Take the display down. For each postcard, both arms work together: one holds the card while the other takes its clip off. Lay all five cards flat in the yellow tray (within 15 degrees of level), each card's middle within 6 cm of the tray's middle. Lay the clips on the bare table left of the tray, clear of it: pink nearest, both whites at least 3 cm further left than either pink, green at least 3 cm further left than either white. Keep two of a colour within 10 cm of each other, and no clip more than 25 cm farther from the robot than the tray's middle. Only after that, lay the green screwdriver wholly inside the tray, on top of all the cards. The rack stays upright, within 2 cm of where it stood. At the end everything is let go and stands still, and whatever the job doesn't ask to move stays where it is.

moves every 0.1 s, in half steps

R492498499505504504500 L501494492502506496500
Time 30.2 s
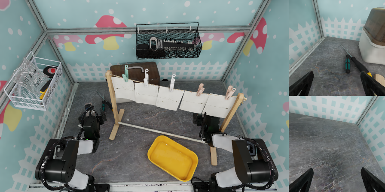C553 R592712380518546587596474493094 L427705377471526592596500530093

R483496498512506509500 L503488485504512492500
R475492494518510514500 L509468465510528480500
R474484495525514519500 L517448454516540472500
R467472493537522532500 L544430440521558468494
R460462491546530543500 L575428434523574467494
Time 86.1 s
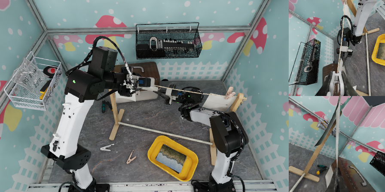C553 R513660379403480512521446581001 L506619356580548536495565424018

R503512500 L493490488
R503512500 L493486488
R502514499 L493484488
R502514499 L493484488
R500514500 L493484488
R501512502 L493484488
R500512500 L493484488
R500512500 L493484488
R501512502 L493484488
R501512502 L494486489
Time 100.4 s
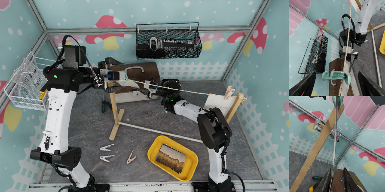C553 R489655384403479509519445582026 L484619367586536536500571429084

R502488496507496502500 L503514508
R502488496507496502500 L503514508
R502488496505496504500 L503512508
R500488497506498505500 L503512508
R500488497506498505500 L505512506
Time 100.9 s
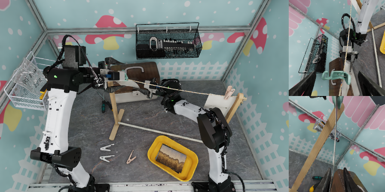C553 R489655384402480508518446582026 L484620367586537537500571430084

R499488496508498504500 L505514506
R499486496508498504500 L505514506
R500486497508498504500 L505514506
R500486497508498504500 L503514508
R499486496508498504500 L503512508
R499486496508498504500 L503512508
R500486497508498504500 L503512508
R500486497508498504500 L503512508
R499486496508498504500 L503512508
R499486496508498504500 L503512508
R502490496507498502491 L508522494498500501486
R502492496505498504491 L511532481500500500486
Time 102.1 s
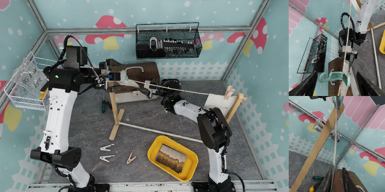C553 R489655384402480508518446582019 L485623367585538535499569428074

R502492496505498504487 L508524481501498502485
R502492496505498504491 L505494486509498498492
R502492496505498504488 L501476494513498497479
R502492496505498504493 L500484497509498498482
R500494497 L500492497504498499474
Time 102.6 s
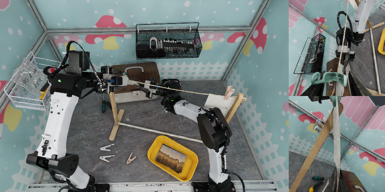C553 R489654384403479508518445582004 L485624366585538536499570429046

R500494497 L501496494503500500482
R500496497 L501498494502500499476
R498496497 L499500493500500500483
R498496497 L499498493500500500489
R498496497 L501498494502500499493
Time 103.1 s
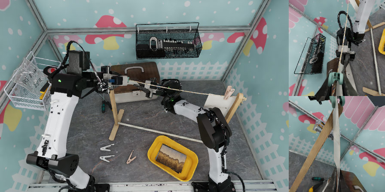C553 R489654384403478508519445582004 L486624366585538537499570429019

R498496497 L501498494502500499493
R498496497 L501498494502500499493
R498496497 L499492488
R499496498 L496486485502504496504
R498500501 L495476474502508493500
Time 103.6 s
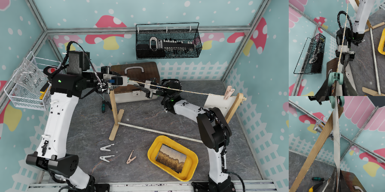C553 R489654384403478507518445581004 L486624365585538536499570429019

R500504503 L493466465501512489500
R501510504 L493456455503514485490
R501516507 L492450451505516484490
R502524509 L494456454505516486504
R503528508 L497462457504514489500
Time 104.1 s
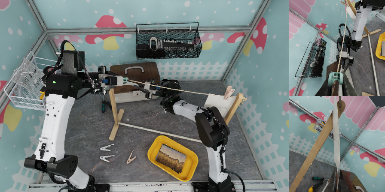C553 R488657384403478506518444581004 L485619361590532531500570429018

R505526506 L497472467504512492500
R505522504 L498482474504508495500
R506518501 L497484480504506495500
R506516501 L498484484505504496500
R504516502 L498486484503504498500
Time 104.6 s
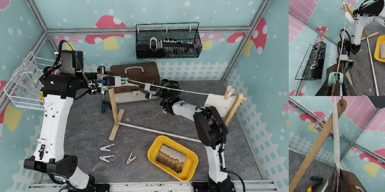C553 R488658384403477506518443580004 L485618359591530529500570428018

R504518502495502496497 L496488485
R504520502495502496497 L496488485
R504520502495502496497 L497488487503504498500
R504520502495502496497 L497486487505504496500
R505520504495502496497 L496486488506504498500
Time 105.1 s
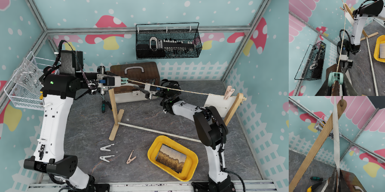C553 R488658384403477506518443580004 L485618358591530529500569428018

R504520502495502496497 L496486488506504498500
R504514502 L497488490506504498500
R502512503 L497488490
R502510503 L497488490
R502510503 L497488490
R502510503 L497488490
R502510503 L497488490
R502512503 L497488490
R502510503 L497488490
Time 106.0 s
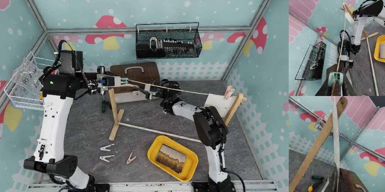C553 R489659384403477506518443580004 L485618358591530529500570428018

R502508503 L497488490
R501506502 L497490490
R501506502 L498494491
R501506502 L499496493
R501506502 L501498494
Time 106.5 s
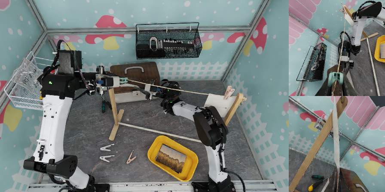C553 R489660385403478506518443580004 L485617358592529528499571430018

R501504502 L499498496
R501504502 L499498496
L499498496
L499498496
R509504498500506503497 L490512490492492503500
R513504495501512507497 L481526485486486508500
R517500489503520513497 L461560480475474517500
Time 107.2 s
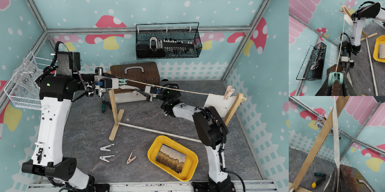C553 R490665384403479509519446582004 L483617355591530529500570429018

R516480488508526519497 L444590480466462524500
R512462483513528523497 L424628481460450536500
R507446477518528526497 L410652482460444546500
R501438466520528525497 L400666482461444554500
R503436462520528525497 L392672482461444558500
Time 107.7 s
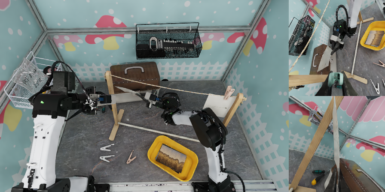C553 R491671383406475523533449579004 L471637348575552541507556417018

R508438458516530520497 L390674482462450562500
R511442456515530519497 L387674479462454565500
R512446453512532516497 L385672476462460568500
R510448451511532514497 L382670473462464568500
R519456452503530510497 L381666468461470571500
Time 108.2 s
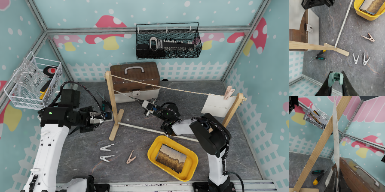C553 R490671373412472538547450572004 L451672340535586537513534407018

R526460455495530506497 L380662467461474571500
R538468455482526504497 L379654468463478572500
R544478456469524499497 L377650466462482575500
R552498447448524498497 L380646467461488574500
R557514440430526499497 L381644468460492572500
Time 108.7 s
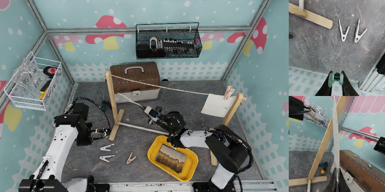C553 R498671361417484554555461573004 L432703331495599511514512402018

R563532428416530500497 L391626471465494565500
R568548424406536497497 L401606473470498562500
R573564425407542491497 L422582485480500549500
R578576424409546485497 L439570490485502539500
R585590424418550476497 L457562493491502527500
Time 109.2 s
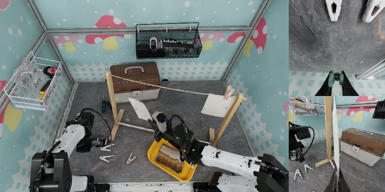C553 R509675343428517567568497573004 L419722327470595495514499401018

R590594420424550468497 L471562495495502519500
R596580418438550460497 L479554496497502515500
R602560416450550455497 L482546494497500512500
R611554411467544445497 L484530495496500511500
R619554409480538432497 L485518491495500509500
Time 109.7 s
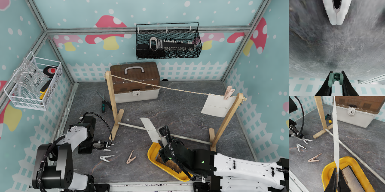C553 R521689322454559566581498558004 L418730328467594496513501401018

R626556412498526416497 L486512488493500511500
R628554420512514402497 L486510483492500509500
R624544438524502395497 L487510480490500510500
R617528455533494396497 L487510477489500509500
R597506475536488406497 L487510477489500509500
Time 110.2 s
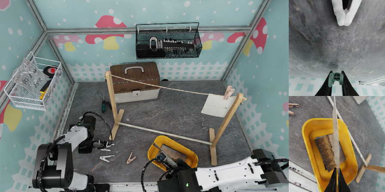C553 R540704304497572569561446558004 L418730329467594498514503401018

R579494484536484416497 L487510477489500509500
R559488497531484433497 L487510477489500509500
R542490502528486445497 L487510477489500509500
R532506518521490466497 L487510477489500509500
R525524529517492479497 L488508479489500509500
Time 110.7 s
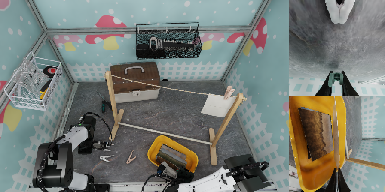C553 R550709303518560578530421554004 L417731327465594496514501401018

R517536532511494489497 L492504486492500506500
R505544529509494495497 L495502491
R495540519507492499497 L497500492
R493532513508492501497 L498500494
R489514509507492502497 L499500493
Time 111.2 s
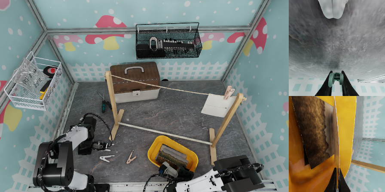C553 R552719306519558580527419552004 L416731327463593495514500401018

R492500509507494499497 L499502493
R495496506 L499500493
R498496504 L499500493
R500494503 L499500493
R500494503 L499500493
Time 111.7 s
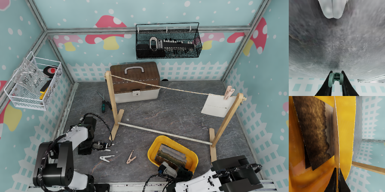C553 R551719306517557581527419551004 L416731327463593494514499401018

R500494503 L499502493
R500494503 L499502493
R501494502 L499502493
R501494502 L499500493
R501494502 L501500494
R501494502 L501500494
R502494503 L499500496
R502494503 L499500496
R502494503 L499500496
R501494502 L499500496
R502494503 L499500496
R502494503 L499500496
R502494503 L500500497
R501494502
R501494502
R501494502
R502494503
R502494503
R501494502
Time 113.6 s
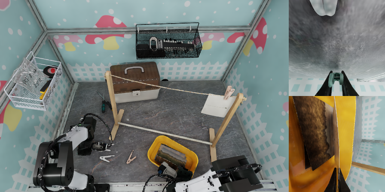C553 R551719306517557581526418552004 L416731326463593493514498401018

R501494502502498499515 L500500500500500500514
R501494502502500499515 L501500502500500500506
R499482488502500499512 L500500500500500500515
R496470475 L500500500500500500509
R495452461500502500500 L501498502503500500517
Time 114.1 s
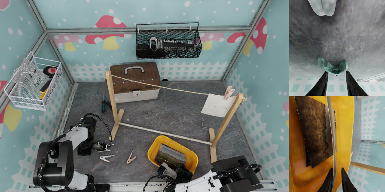C553 R550717305516556581526418552018 L416731326463593493514498401039

R497440451497506500500 L501496502503500500511
R515432468481522502500 L502476503502502499508
R531426488465534504500 L505456504
R549408510442544517500 L521436517511508491500
R558394519424548526500 L537424532520514484500
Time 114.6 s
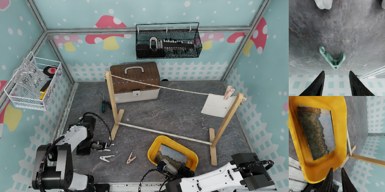C553 R549703302521572566544433560018 L416726326463593494513499401049

R563376522420536547516 L579424550534532466500
R564370516423524560516 L618430560543546451500
R565360512445504573524 L656428573553564438500
R557352509469492580517 L680420585560576430500
R550344509504480573525 L698412594563588428500
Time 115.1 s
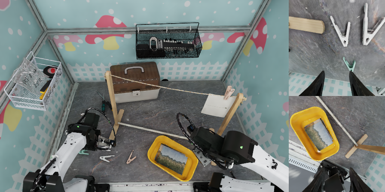C553 R565673311491593537582485556053 L438714335493596525484524404049

R543334512531474562517 L709404598567596427500
R535326519560468537526 L715396594572604433500
R531320529578466513518 L719384588579608436500
R517328538583454483513 L721376576583610438500
R513332549586448461505 L722374563584610439500
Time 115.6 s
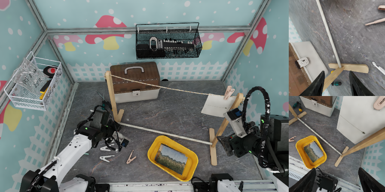C553 R580641316482570569586477546085 L475703348548577542450563441049

R492366555570434450500 L722366547577598433500
R490392561558436447500 L722352537571586425500
R479416554549434452500 L720334529543568408500
R474426545544438456500 L715324522517554398500
R477436533540450464500 L705324510479546395500
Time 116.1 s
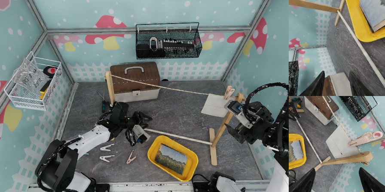C553 R583627326479559578559444559086 L515691355588541524465590474049

R477440526538456470500 L696326497453546397500
R479448522534464476500 L680328487436550405500
R482450519531468478500 L668334478430554413500
R482454519529470482500 L645344471432558426500
R482454519528472483500 L628356466440558436500
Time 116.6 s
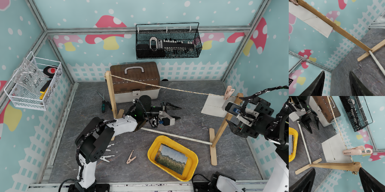C553 R582624329474556579540432561086 L552674357600497493498579439049

R482458516526474485500 L600374462453552450500
R482456516526474485500 L580390460465544459500
R481456515527474486500 L563410464479530470495
R481458515527474486500 L558424470490520480495
R482460516526476485500 L548438496497512487491
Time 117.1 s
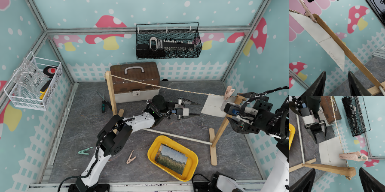C553 R582622332470554579528426561086 L568661353594477477498566425045

R482460516526476485500 L542446521500506490494
R484462518525480486500 L532462541499502496491
R482466519523482487500 L525478549497502500493
R483470521521486488500 L517484550496502501492
R490476523520492490500 L511486550496502501495
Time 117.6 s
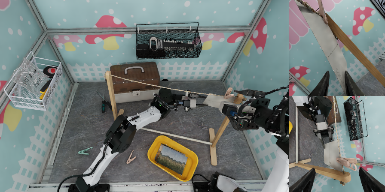C553 R581621334467553578516421560086 L576653360593473474499567426031

R494482525517500492500 L508486542496504501494
R496482524515504493500 L509486534
R497480525516506495500 L507488522
R502480529515510496500 L504492515
R502484532513512497500 L501496507
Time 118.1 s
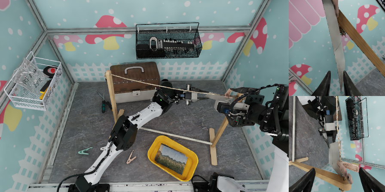C553 R580623338471554579511420559086 L578652367593473475498566425026

R501488530510512497500 L498496504
R501488530512512499500 L496494501
R502486532512512499500 L494492499
R501480524514510502500 L495490496505502496500
R501474517515508503500 L495490496505502496500
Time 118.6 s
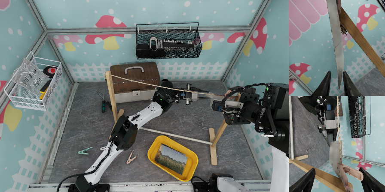C553 R580626341478557579511421560086 L579652368593474475497565424026

R500472513516504505500 L495490496505502496500
R496470511515502506500 L495488496505502496500
R493470511515500506500 L495488496506502495500
R491470512515498506500 L494488495506502495500
R490468510515498506500 L494486495506502495500
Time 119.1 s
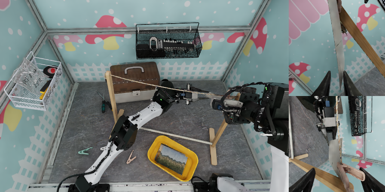C553 R581626342480557579512421560086 L579653368594475475497564423026

R490468510515498506500 L494486495506502495500
R491468507516498505500 L494486495506502495500
R491466507516498505500 L494486495506502495500
R491466507516496505500 L494486495506502495500
R490468510515496506500 L494486495506502495500
R491466507515496506500 L495486496505502494500
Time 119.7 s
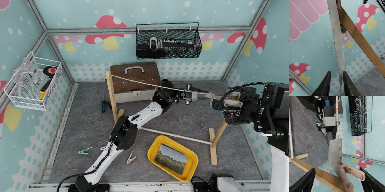C553 R581626342480557580512421560086 L578652368593475475497565424026

R488466507518496506500 L496486495505502494500
R488466504518496506500 L498490497504500495500
R488466507518496506500
R490470510515496506500 L503506500
R490470510515496506500 L503508500
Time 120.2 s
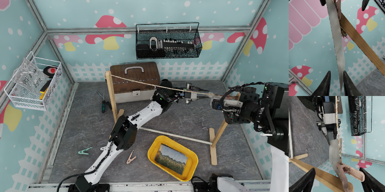C553 R581626342480557580512421560086 L578650368593473474498567426026

R490470510515496506500 L501508502
R489470509515496506500 L503508500
R489470509515496506500 L503508500
R488468507515496506500 L503510500
R489468509515496506500 L503508500
R491468507515496506500 L503510500
R489468506515496506500 L503510500
R489468509511498504500 L503510500
R490468513506498505500 L504510502
R491468512504500505500 L504510502
R495474509501500504500 L504510502
R494478502 L504510502
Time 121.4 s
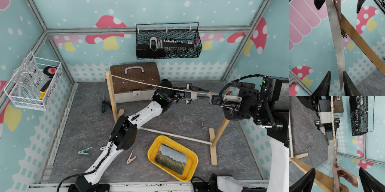C553 R581626345481561577511423563086 L578650368592473473499567426026

R493480501504500505500 L504510502
R492474493509498505500 L502510503
R491470495512498506500 L503510500
R489472499512498506500 L503508500
R490472500512498506500 L503508500
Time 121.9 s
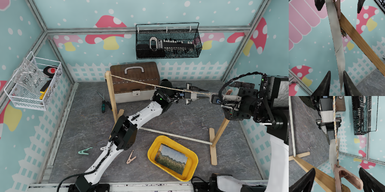C553 R582626345482563576511425565086 L578650368593473474498567426026

R490472500512498506500 L501506502
R490470500512498506500 L501506502
R490470500512498506500 L503506500
R490470500513498507500 L501506502
R488472501513498507500 L501506502
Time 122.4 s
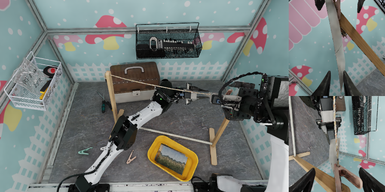C553 R582626345482563576511425565086 L578650368592473474498567426026

R488472501513498507500 L501506502
R488472501512498506500 L503506500
R488472501512498506500 L501506502
R488472501512498506500 L501506502
R491472502513498507500 L501506502
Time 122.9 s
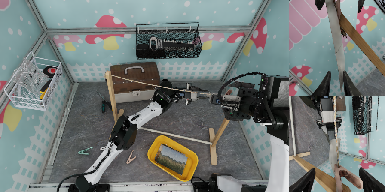C553 R582626345482563576511425565086 L578650368593473474498567426026

R491472502513498507500 L501504502
R491472502513496507500 L501504502
R488472501513496507500 L501504502
R487472503513496507500 L503504500
R487472503513496507500 L501504502
R488472501513496507500 L501504502
R490472503513496507500 L501504502
R488472501513496507500 L503504500
R487472503513496507500 L503504500
R488476497506498505490 L500504503498500501490
R489480493500500503490 L499502506498500501490
R492478493500502503488 L498502504498500501486
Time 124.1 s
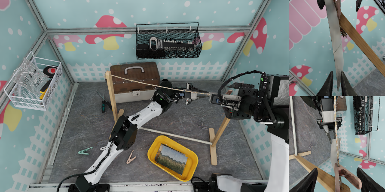C553 R581626344483565574511426567076 L578650368593473474498566425014

R492482496504502505493 L498502504498500501491
R494484495506502505489 L500500503500500500489
R492482496509500505492 L500500503500500500494
R492480499509498505479 L500498503
R490480497511498507482 L498494504
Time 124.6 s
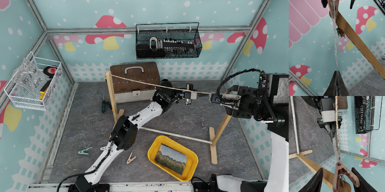C553 R582625344485566574511427567052 L578651368593473473498566425002

R490484497508498507473 L500492503
R491488495505498506482 L500494503
R489490493505498506476 L500494503
R489492493503498508484 L498494501
R489492493502498506488 L498490501
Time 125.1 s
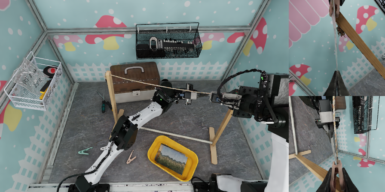C553 R582625344485564575511426566020 L578652368593473474498566425002

R489492496503498508492 L498488501
R489492496502498506493 L500488500
R489492496503498508493 L500488500
R487488490503496508490 L498488501
R488482484503494510490 L498488501
R485472474507490512490 L498492504
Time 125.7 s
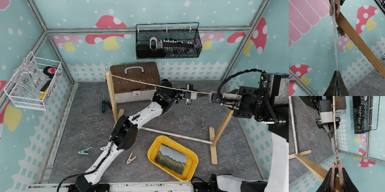C553 R582624344485565575512426566020 L578652368593473474498566425002

R480464465509484515490 L499496506
R474458460516480518490 L499502508
R470452455519476518490 L500506510
R466454460521476517490 L499510511
R467454467523476513490 L496512508
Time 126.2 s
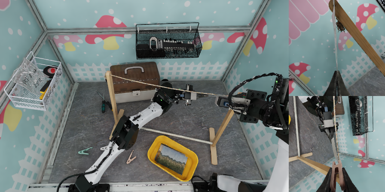C553 R582621338478562576514425565020 L579655369593474474497565424002

R467462480520480510490 L495508504
R473468488518484506490 L494504499
R478472494515488506490 L496502498
R482474499512490506490 L497504500
R483476501512490506490
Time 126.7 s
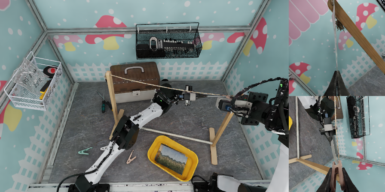C553 R580619336474558577512423563020 L578656370593473474498566425002

R483476501512490506490
R483474498514490505490
R484474499514492505490
R484474499512492506490
R484476499512492506490
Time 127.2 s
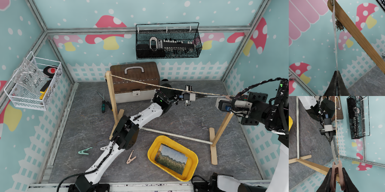C553 R580619336473558577512423563020 L578657370593473474498566425002

R484476499512492506490
R486474498514492505490
R486476501512492506490
R486476501512492506490
R484476499512492506490
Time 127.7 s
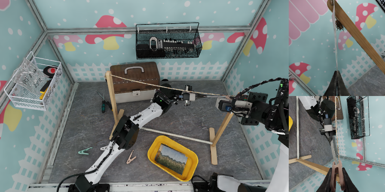C553 R580619336473558577511423563020 L578657370593473474498566425002

R484476499512494506490
R484476499512494506490
R486476501512494506490
R488476501512494506490
R488476501512494506490
R488476501512494506490
R486476501512494506490
R486476501512494506490
R486476501512494506490
R488476501512494506490
R488476501512494506490
R488476501512494506490
R488478501511494504490
R488478501511496504490
R488478501511496504490
R491478502511496504490 L497500500499498498498
